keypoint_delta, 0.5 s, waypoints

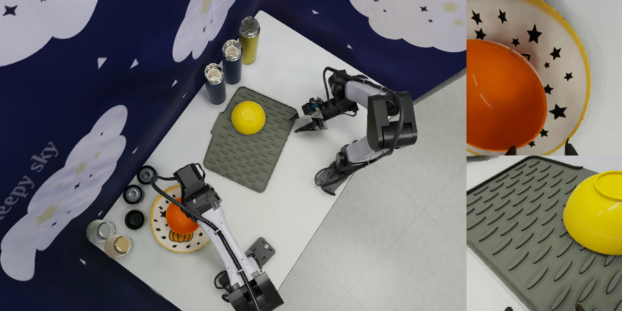R 203 1119 289, -84 45 -30, -30 7 95, 37. L -103 1070 27, -15 99 -2, 77 13 62, 29. Camera 1180, 0 99 16, 100 0 0

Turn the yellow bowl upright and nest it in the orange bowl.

R495496508502503501502502492 L505501503542501535473501492
